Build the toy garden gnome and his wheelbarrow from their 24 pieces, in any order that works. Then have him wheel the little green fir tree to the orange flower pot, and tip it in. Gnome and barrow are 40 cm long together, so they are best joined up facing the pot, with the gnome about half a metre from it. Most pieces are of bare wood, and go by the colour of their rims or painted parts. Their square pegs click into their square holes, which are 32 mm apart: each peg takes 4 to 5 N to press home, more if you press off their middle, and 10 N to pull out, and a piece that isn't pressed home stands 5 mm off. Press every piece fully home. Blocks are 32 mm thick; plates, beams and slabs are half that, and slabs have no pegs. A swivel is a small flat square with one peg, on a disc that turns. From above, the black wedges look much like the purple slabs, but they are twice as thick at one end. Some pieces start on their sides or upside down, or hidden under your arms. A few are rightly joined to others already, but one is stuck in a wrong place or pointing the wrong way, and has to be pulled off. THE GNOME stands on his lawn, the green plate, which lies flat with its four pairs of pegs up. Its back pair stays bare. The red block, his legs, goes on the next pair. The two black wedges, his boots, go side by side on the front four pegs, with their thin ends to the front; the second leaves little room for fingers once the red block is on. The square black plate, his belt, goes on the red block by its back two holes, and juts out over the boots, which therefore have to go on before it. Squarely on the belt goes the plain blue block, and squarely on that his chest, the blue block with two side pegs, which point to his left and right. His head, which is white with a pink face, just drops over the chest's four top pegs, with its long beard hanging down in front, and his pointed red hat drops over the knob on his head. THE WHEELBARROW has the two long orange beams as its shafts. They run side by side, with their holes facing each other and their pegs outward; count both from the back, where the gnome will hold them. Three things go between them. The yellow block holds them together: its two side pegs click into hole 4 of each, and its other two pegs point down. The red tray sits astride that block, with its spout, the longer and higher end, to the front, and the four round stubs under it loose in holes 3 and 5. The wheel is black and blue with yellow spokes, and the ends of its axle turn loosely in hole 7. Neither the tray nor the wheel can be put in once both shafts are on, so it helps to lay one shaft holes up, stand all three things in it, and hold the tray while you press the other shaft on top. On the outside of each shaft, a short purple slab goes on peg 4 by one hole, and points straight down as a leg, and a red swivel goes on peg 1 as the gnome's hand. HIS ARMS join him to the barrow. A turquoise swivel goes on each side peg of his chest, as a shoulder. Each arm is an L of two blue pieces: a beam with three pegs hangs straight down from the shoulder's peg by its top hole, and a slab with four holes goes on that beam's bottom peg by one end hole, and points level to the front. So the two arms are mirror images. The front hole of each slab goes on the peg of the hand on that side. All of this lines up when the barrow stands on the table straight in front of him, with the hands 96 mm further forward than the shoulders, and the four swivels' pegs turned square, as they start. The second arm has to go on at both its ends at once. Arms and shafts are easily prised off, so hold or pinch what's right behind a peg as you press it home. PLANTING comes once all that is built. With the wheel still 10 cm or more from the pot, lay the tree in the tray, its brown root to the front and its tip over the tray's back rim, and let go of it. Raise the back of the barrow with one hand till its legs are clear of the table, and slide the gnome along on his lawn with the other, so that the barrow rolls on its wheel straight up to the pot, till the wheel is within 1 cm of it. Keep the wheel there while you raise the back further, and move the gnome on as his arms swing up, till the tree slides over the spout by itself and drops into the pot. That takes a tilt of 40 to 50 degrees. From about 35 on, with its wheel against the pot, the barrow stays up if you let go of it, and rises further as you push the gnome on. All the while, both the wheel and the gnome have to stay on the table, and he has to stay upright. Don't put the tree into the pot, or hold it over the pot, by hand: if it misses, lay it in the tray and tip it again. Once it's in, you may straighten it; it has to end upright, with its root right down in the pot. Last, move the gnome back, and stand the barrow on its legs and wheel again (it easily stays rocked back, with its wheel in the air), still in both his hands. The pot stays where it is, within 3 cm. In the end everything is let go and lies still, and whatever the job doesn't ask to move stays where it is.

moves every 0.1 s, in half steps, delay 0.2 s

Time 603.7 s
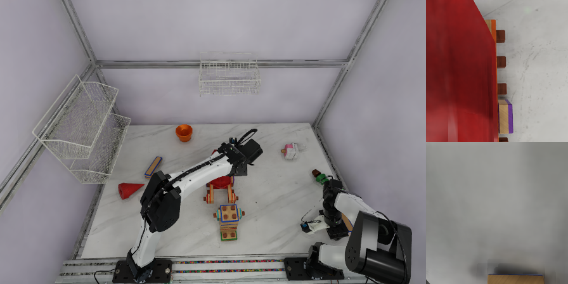C549 R628716318536592484498518598056 L526683372501586550600500497028

R503502510
R503502510
R503502510
R503502510
R503502510
R503502510
R503502508
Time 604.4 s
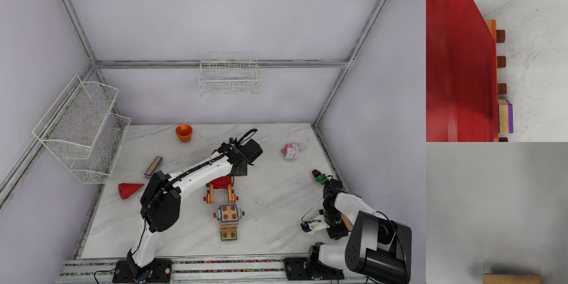C549 R628716319537592485498517598056 L526683372501586550600500497028

R501502506
hold
hold
hold
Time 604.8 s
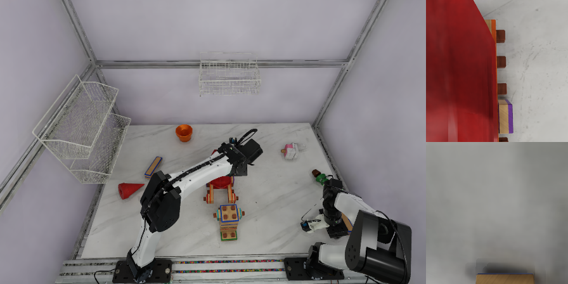C549 R628716319537592486498516599056 L526683372501586550600500497028

hold
R500500500500500500460
R500500500500500500460
R500500500500500500463
R500500500500500500471
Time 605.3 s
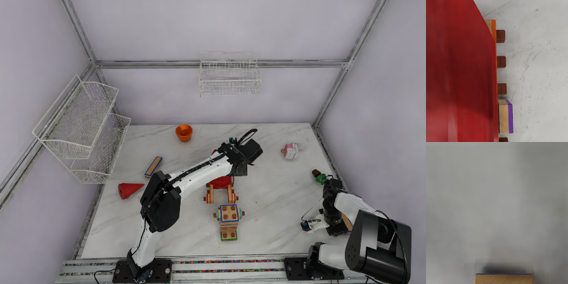C549 R629716320537592486498516599034 L526683372501586550600500497028

R500500500500500500471
R500500500500500500471
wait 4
R500486500 L491496489494514497540
R500472502 L481492480489528493540
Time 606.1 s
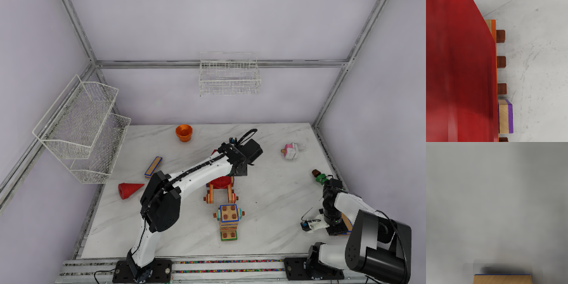C549 R629716320537592486498516599031 L526683372501586550600500497028

R493444505501500504490 L478482469488542487539
R487418510503498508490 L484452470493548477520
R468418516506498517490 L496434470500554470510
R443434511506496529490 L506436467504558467500
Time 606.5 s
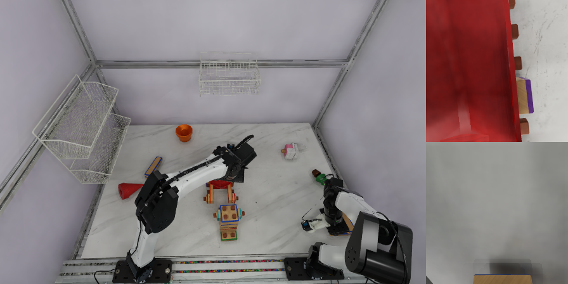C549 R629712320537592486498516599031 L521689367504591540599502487082

R418460507504496544490 L505450463506560469500
R404472508505498552490 L505456461508560471500
R397476513507500556490 L507454461512560468500
R393476518509500557490 L511448460516560468500
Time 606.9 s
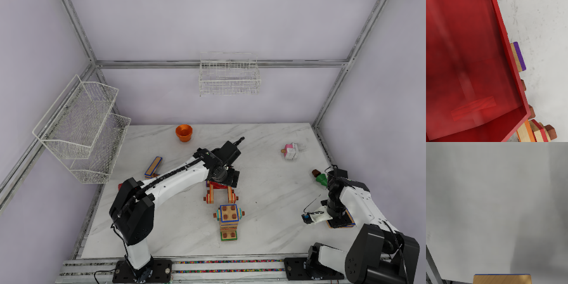C549 R623703323527596490493512599031 L517685360523592533593490464087

R389478518510502559490 L511446460520560465500
R387476517508502561490 L511446460522560465500
R387474517508504561490 L509448459524558465500
R387470517506504562490 L509450457528558464500
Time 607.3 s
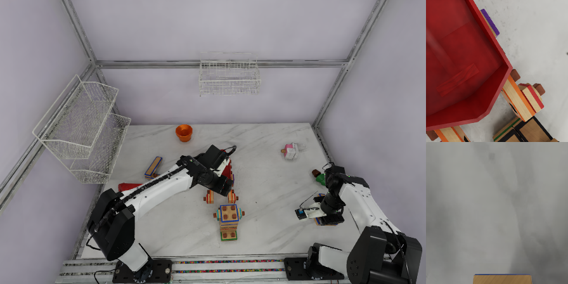C549 R609702325503600493488507599031 L514684352540588526579481442087

R387468515504504562490 L510450454530556464500
R387466515504504562490 L510450454534556463500
R387464513502506564490 L511450456536556463500
R388462510500506564490 L508452455538554463500
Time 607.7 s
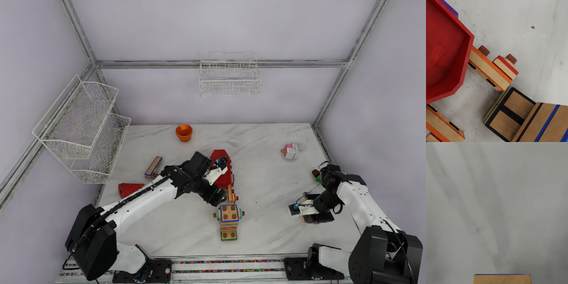C549 R595700327478597496486501599031 L511683343555581519560476424087

R390460508498506565490 L508452453540554463500
R392458504497506567490 L508452451542554462500
R395460501495508567490 L508454451543552460500
R397460501495508567490 L506456451545550460500
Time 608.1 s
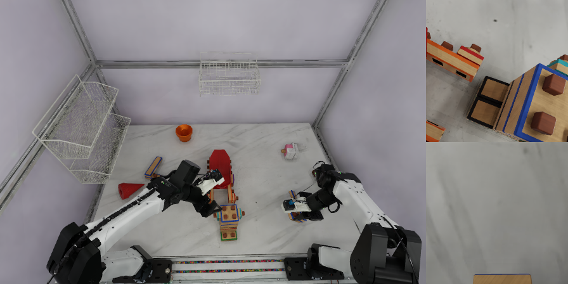C549 R582697328454589496486497599031 L509683335568572513539479410087

R402460503495508567490 L509460457544546462500
R406458506495508567490 L513462462542540466500
R412460507493508568490 L529472474535534471500
R420460508492508566490 L536482481529526476500
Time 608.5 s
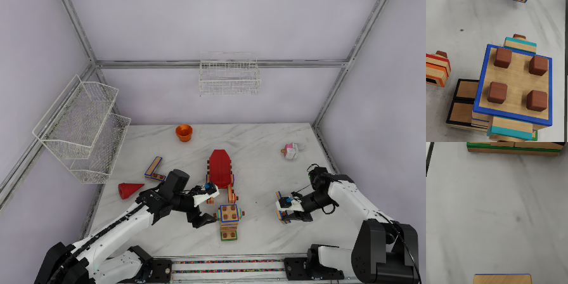C549 R570695327432573494488497599031 L507683327579561507518488402087

R439462510495506553490 L535480491523520479500
R447466511496506547490 L528474496520514481500
R453472510497506541490 L521466503516510484500
R454478506495506539490 L516464502514510486500
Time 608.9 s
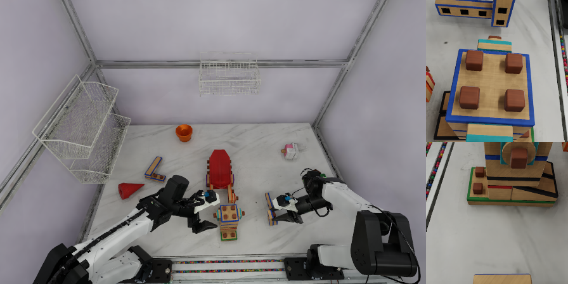C549 R561693327418556492489498599031 L509685324583556504509494401087

R461478507496506533490 L514468498512510486500
R463476509497506527490 L514468498512510486500
R467476510497506525490 L514470498511508489500
R467476508497504523490 L514470498511508489500
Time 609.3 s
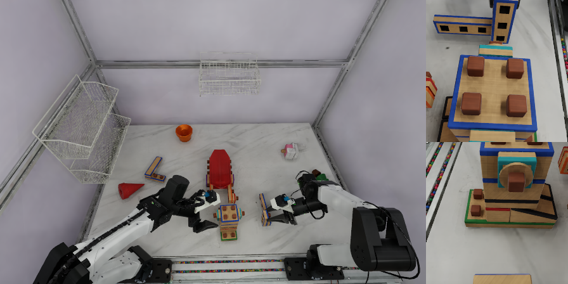C549 R556694327412547492490498600031 L509685324583555505508496400087

R469474508499504522490 L512472498511508489500
R473472508499504520490 L512472498511508489500
R481470507500504518490 L512472498511508489500
R485468506500502518490 L512472498511508489500
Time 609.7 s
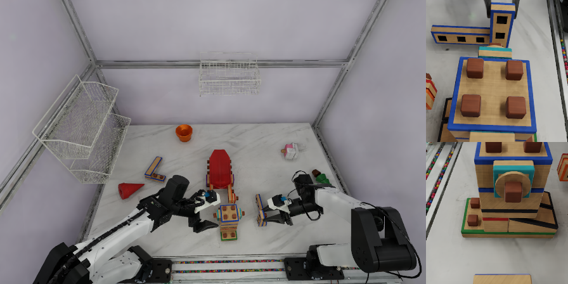C549 R553695327410544493491499600031 L510685324584555504508496400087

R486470504500502516490 L512472498511508489500
R488472502498500516490 L510474499509506491500
R488472500498500516490 L508478499507504493500
R488472500498500516490 L506484499505504495500
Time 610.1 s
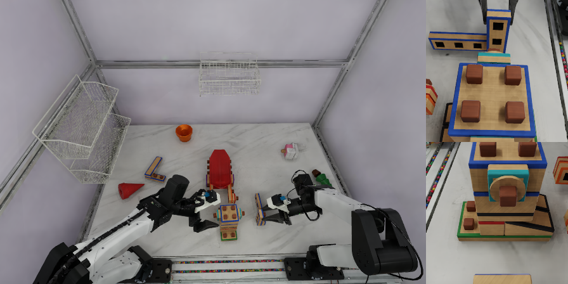C549 R552695328410543494493499600031 L510683324585553504506498400087

R488472500498500516490 L504486499503502496500
R488472500500500514490 L502488500
R488472500500500514490 L502488502
R488472500498500514490 L502490500
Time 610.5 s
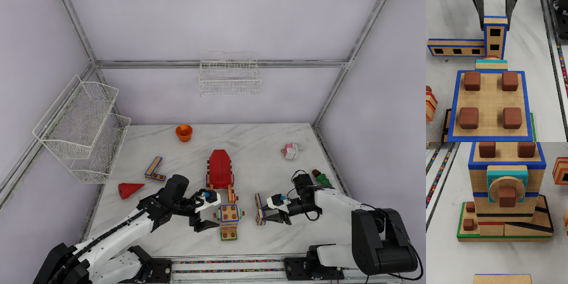C549 R552695328410543494493499600031 L511683324586551504505499400087

R488472500500500514490 L502490502
R488474500500500514490 L502490502
R488472500500500514490 L502490502
R488472500500500514490 L500492500
R488472500500500514490 L500492500
R488474500500500514490 L500492500
R488474500500500514490 L500492500
R488474500500500514490 L500492502
R490474497500500514490 L500494502
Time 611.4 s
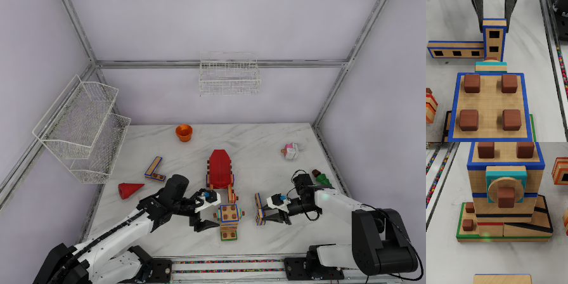C549 R552695328410543494493499600031 L511682324586551504504499400087

R490474497500498514490 L500494502
R490474497500498514490 L500494502
R490474497498500514490 L500494502
R490472497498500514490 L500496502
R490474497498500514490 L500496502
R490474497498500514490 L500494502
R490474497498500514490 L517510504502502500500
R490472497498500514490 L529522504
R490472497500500514490 L533528506
R490474497500500514490 L528534511
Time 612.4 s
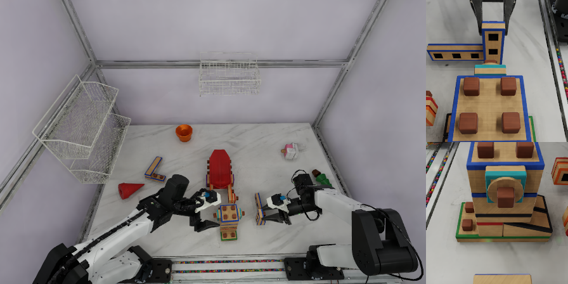C549 R552695328410543494493499600031 L513682324587550502502501400087

R490474497498498514490 L522530513502494500500
R490474497498498514490 L520526514502494500500
R490474497498500514490 L516524514502492500500
R488474500498500514490 L510516513502492502500
